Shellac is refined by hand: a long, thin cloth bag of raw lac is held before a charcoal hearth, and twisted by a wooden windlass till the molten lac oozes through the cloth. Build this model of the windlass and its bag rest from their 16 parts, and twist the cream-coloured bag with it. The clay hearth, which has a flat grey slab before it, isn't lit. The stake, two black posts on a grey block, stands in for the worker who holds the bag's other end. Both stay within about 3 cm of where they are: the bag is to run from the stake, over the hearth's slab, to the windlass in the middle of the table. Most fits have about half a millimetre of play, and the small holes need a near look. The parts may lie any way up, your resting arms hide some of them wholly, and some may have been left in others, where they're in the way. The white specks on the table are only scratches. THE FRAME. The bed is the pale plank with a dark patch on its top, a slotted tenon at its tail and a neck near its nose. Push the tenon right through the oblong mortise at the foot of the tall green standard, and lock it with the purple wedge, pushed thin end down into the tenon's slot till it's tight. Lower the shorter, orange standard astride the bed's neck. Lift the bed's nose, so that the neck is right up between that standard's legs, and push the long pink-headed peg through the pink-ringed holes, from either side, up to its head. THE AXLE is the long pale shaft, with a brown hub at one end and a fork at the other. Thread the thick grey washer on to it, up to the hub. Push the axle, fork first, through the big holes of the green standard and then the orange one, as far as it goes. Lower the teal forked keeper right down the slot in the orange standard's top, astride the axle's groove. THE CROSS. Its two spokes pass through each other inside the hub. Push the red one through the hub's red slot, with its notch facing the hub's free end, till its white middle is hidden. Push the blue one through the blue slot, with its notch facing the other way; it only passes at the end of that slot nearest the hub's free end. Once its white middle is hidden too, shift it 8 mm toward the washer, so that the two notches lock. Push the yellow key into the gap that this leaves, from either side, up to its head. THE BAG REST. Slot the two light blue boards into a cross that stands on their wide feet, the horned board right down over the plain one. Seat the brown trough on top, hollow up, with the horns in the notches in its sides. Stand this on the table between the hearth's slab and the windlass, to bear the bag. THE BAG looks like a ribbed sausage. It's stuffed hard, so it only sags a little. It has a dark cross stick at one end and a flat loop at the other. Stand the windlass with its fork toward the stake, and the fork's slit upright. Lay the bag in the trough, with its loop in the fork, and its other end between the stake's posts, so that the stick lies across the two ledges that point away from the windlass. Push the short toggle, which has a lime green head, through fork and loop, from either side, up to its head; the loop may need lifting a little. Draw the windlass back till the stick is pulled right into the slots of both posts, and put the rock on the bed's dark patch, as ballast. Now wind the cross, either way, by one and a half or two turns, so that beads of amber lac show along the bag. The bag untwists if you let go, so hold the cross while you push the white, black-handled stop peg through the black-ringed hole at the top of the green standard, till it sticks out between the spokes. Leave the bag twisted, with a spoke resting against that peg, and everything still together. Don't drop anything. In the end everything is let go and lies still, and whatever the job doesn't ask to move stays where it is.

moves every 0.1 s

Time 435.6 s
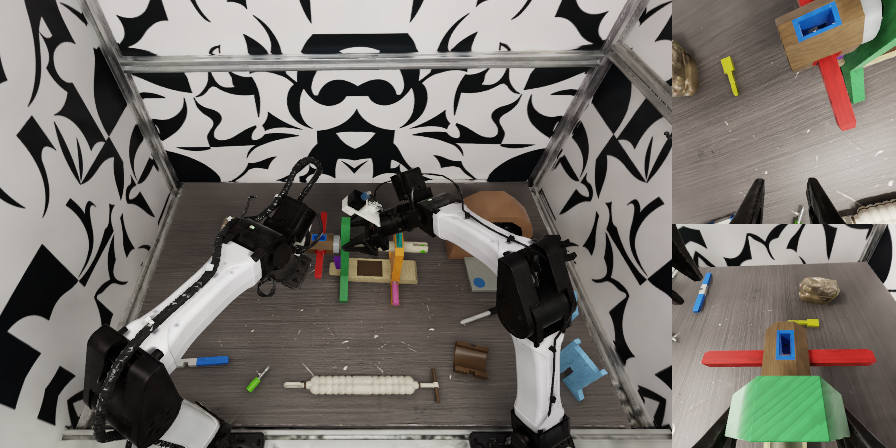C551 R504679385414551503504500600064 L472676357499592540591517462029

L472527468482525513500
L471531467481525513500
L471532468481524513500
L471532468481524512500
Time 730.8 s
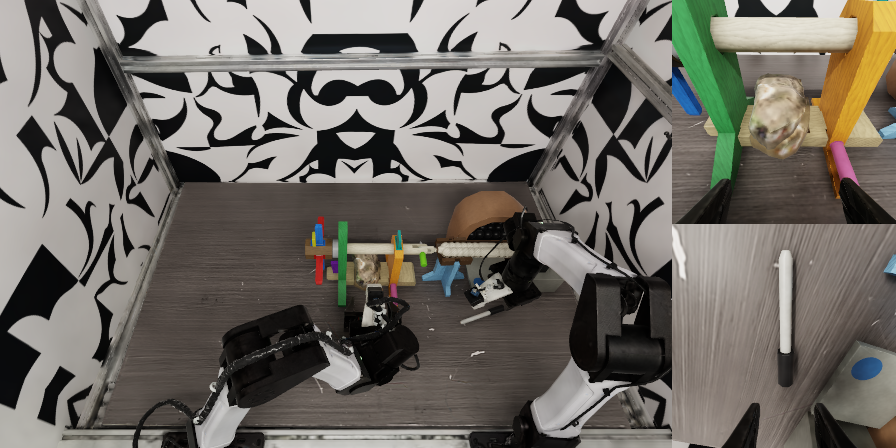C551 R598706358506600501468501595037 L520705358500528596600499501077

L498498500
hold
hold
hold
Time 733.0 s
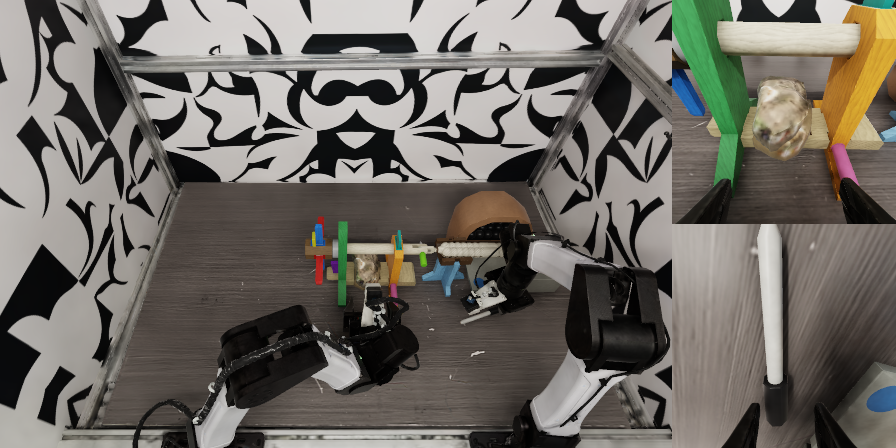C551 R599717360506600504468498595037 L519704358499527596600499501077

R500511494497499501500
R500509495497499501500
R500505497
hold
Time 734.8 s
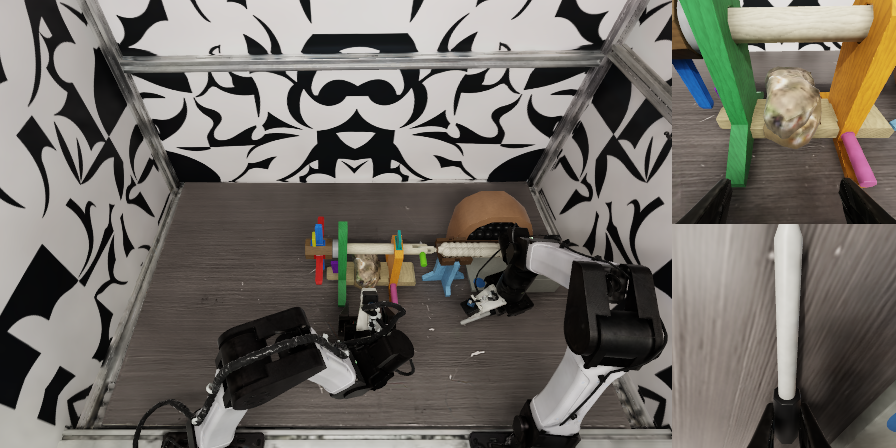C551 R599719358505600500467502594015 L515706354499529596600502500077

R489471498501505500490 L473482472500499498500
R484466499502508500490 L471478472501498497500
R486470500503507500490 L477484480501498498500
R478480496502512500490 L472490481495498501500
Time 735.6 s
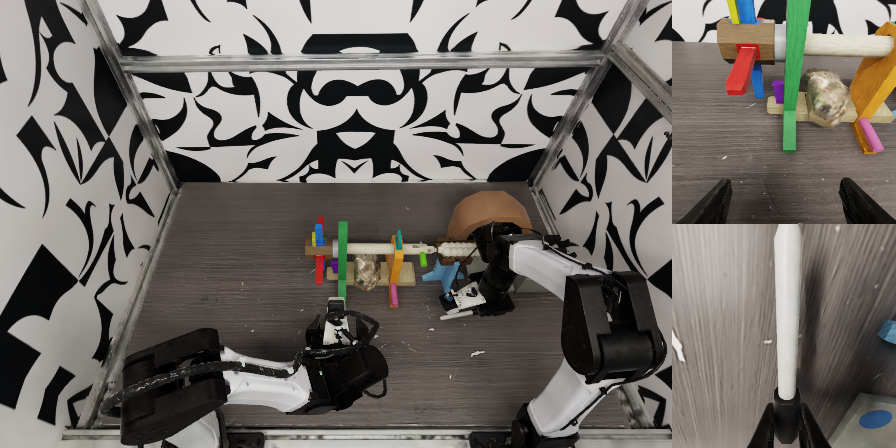C551 R585713354505600498484502599015 L500696341502539592600497499077

R474496491502521499490 L477511488480505506500
R470496490503522498490 L479510491478505505500
R468497491503525498490 L480511491476507504500
R474497492503522498490 L484508493480506503500
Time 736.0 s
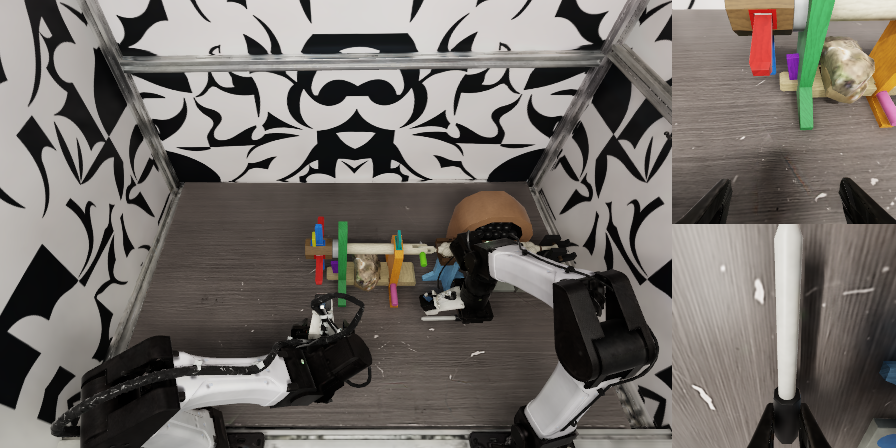C551 R575715350506600497501503600015 L493697340503556583600499496077

R478504495504519499490 L487504493479508500500
R484512497503518499490 L490504493476510500500
R490511500503513499490 L488502495474512497500
R493506503503509499490 L491498495474514494500
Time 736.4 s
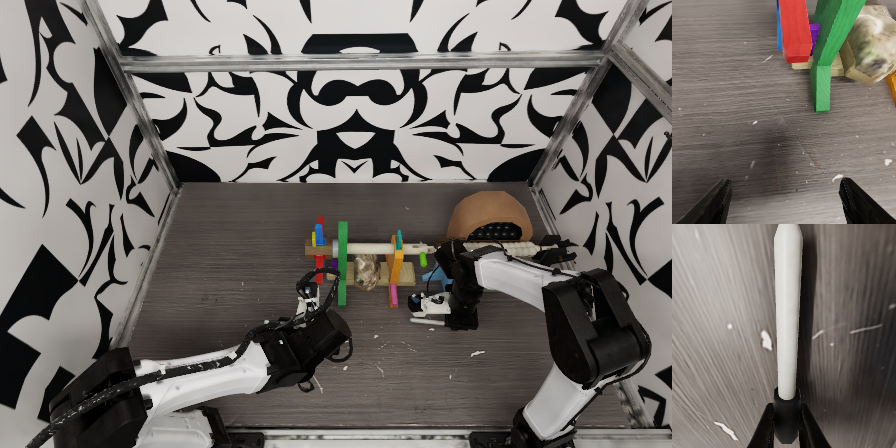C551 R570718348506600496515503599015 L486699340508572569600496493077

R497501505503506499490 L493499494475517490500
R498499504503504499490 L496499493477519487500
R499499503502502499490 L498498492480520483500
R499499503 L501495492483522479500
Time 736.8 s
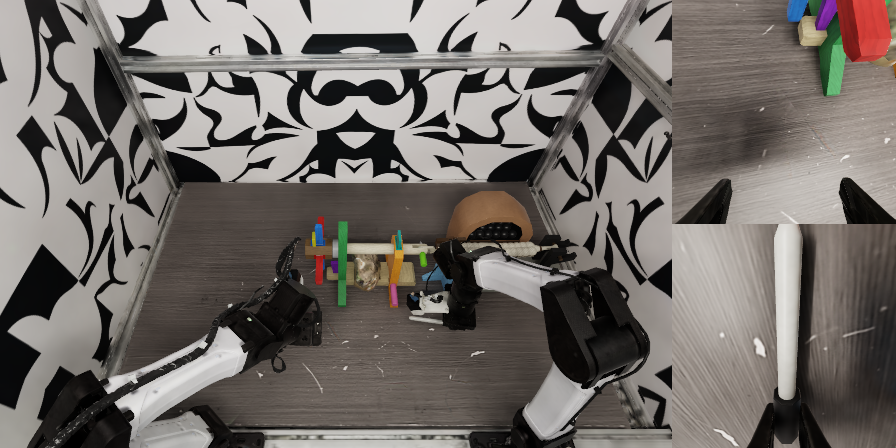C551 R570718348506600497518501598015 L480700341523583550597482487077

R499499502 L502494492488522476500
R500499502 L502494491491522474500
L503495490495522473500
L504492492500522471500
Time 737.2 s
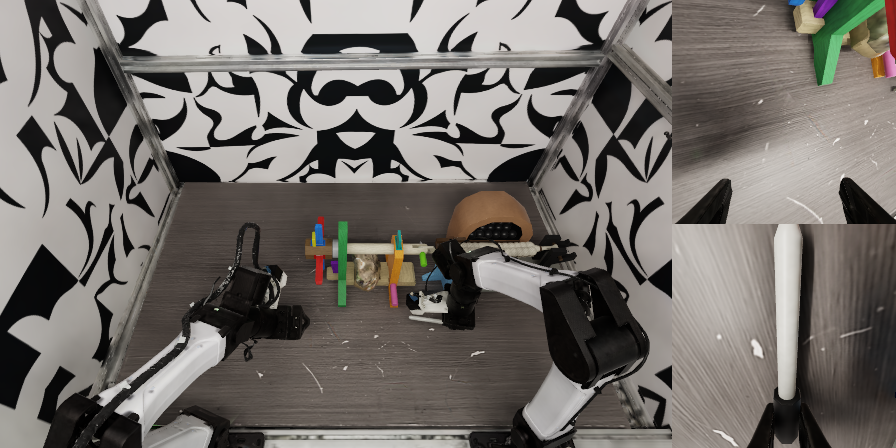C551 R570718349507600498519501598015 L474701341545581538589459480077

L506489495506520470500
L506487498510519469500
L507486502514518469500
L506485505516516469500
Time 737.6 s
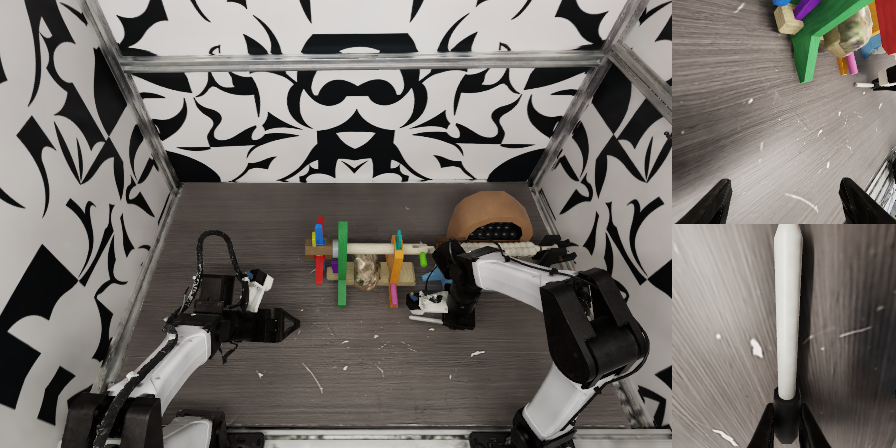C551 R570718349507600498519500598015 L471702340568565535574439472077

L506483508520515470500
L505481511522514470500
L506480518524512471500
L506480523526511472500
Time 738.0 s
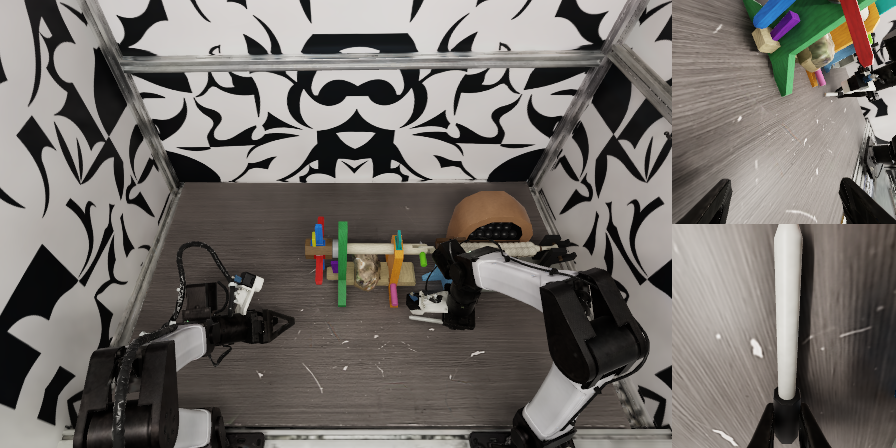C551 R570718349507600498519500598015 L470704343583541536554425461077

L511480532525509477460
L515479541523507482460
L516477544522506486461
L513474534519505490480
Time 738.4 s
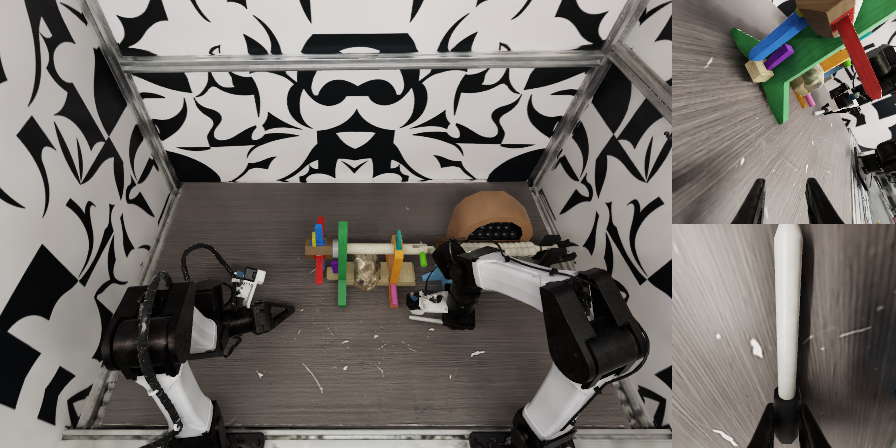C551 R570718349507600498519500598015 L473706353589524538541422453023

L511473531517504494472
L511476527513504496481
L513485524509505497495
L511493520505504498500
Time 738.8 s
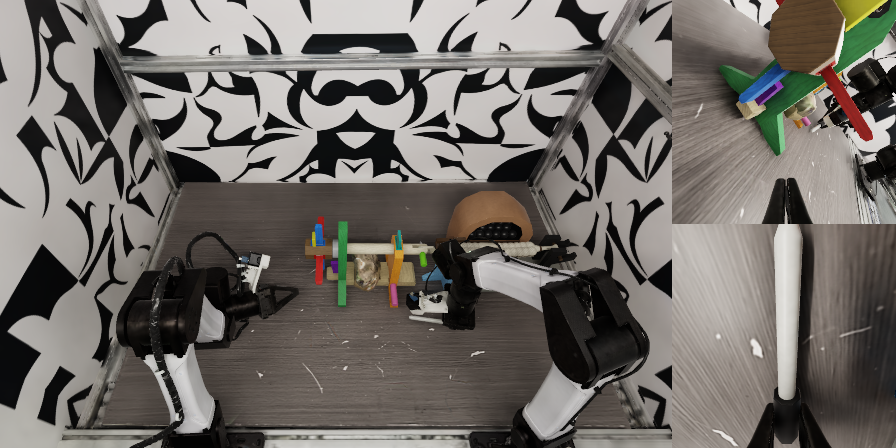C551 R570718349507600498519500598015 L476702361591517538537426444000

L508495516504502499500
L507495514504502499500
L506496513504501499500
L506497512503501499500
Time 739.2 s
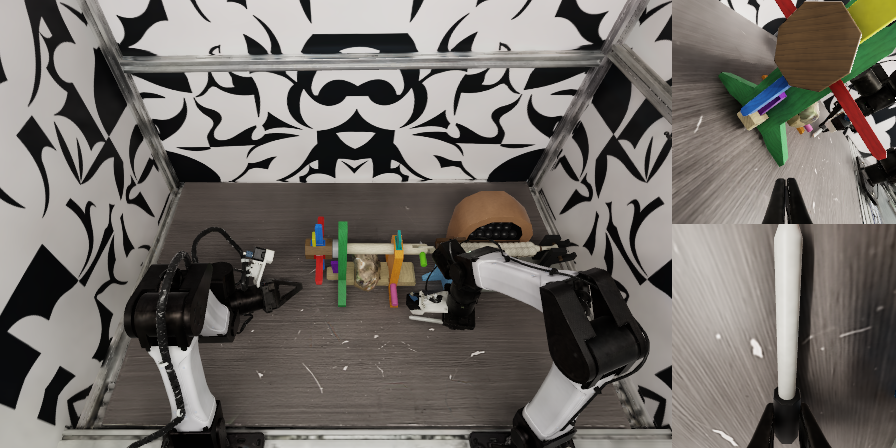C551 R570718349507600498519500598015 L478702365591516538536426444000

L505496512503501500500
L505496512504502500500
L504496510504502500500
L504499506
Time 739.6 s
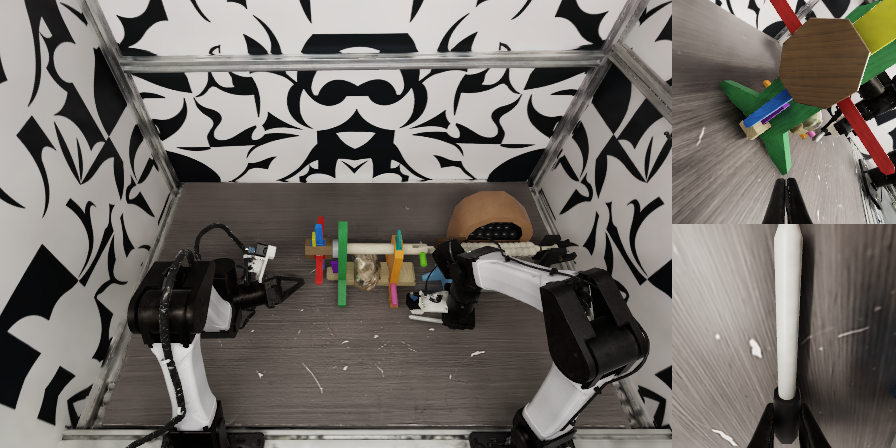C551 R570718349507600498519500598015 L479702367591516538536427443000

L503499503
L503498503
L502497503
L502497503
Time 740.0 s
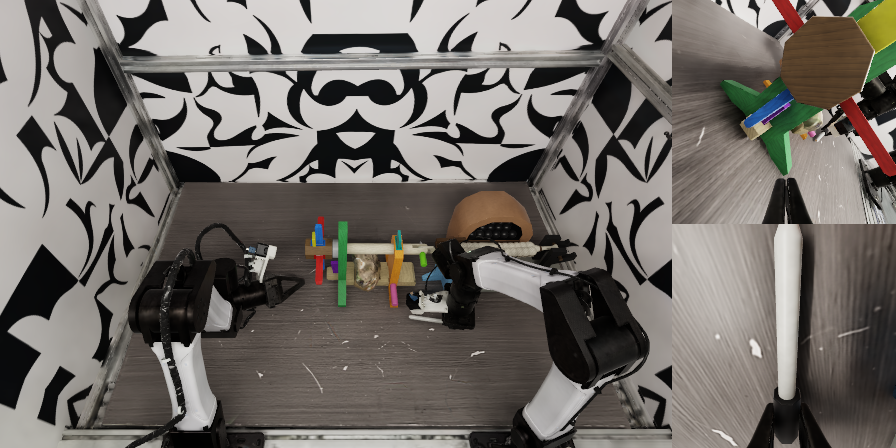C551 R570718349507600498519500598015 L479702368591516538536427442000

L502498502
L502498501
L502499499
L501498499
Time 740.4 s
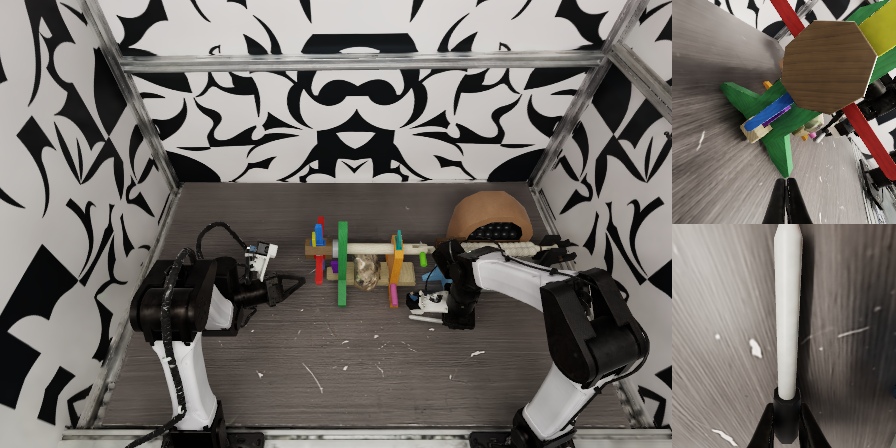C551 R570718349507600498519500598015 L480702368591515538536427442000

L501498499
hold
hold
hold
